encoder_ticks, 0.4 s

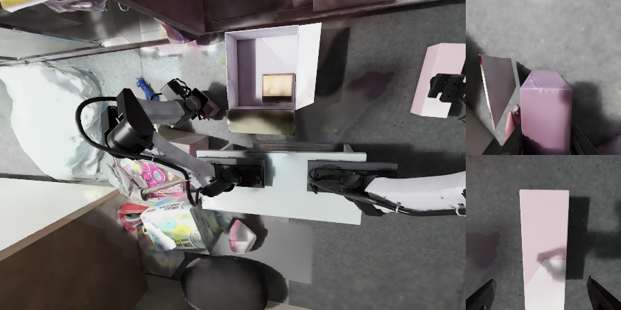R joints -51 130 55 -4 -10 -42, 250 -432 156, 27 -3 -96, -12 -99 0, 92. L joints 35 141 42 21 -9 -11, 228 370 91, 8 25 -96, 74 -67 -11, 42. Camera 266 -65 987, -27 31 -91, -6 -95 -30
1471,3532,2671,2008,1932,1565,92,2449,3650,2527,2284,1951,1926,42

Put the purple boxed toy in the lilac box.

1471,3532,2671,2008,1932,1565,92,2443,3503,2491,2169,1951,1927,36
